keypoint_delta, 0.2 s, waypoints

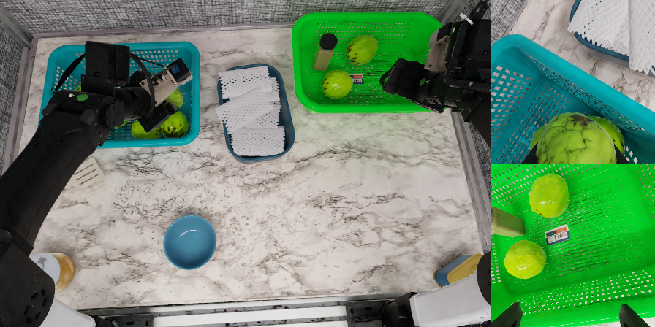R 335 596 348, -6 85 53, 94 23 -26, 80. L -165 612 323, 35 80 49, 56 24 -79, 50. Camera 750, 0 96 28, 100 0 0

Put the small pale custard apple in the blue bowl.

R511495461519506502506501488 L506474475495499504499507490
